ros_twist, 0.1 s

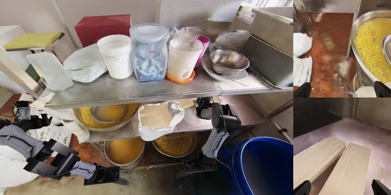R 431 -520 97, 64 -72 -29, -74 -67 3, 91. L 274 583 307, 84 -1 -54, 0 -100 2, 92. Camera -101 26 827, 65 -4 -76, -9 -100 -2

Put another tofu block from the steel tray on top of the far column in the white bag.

right_twist: {linear: {x: 0.007, y: -0.041, z: -0.037}, angular: {x: 0.05, y: 0.07, z: -0.40}}
right_gripper: {position: 0.092}
left_twist: {linear: {x: 0.000, y: 0.000, z: 0.000}, angular: {x: 0.00, y: 0.00, z: 0.00}}
left_gripper: {position: 0.092}
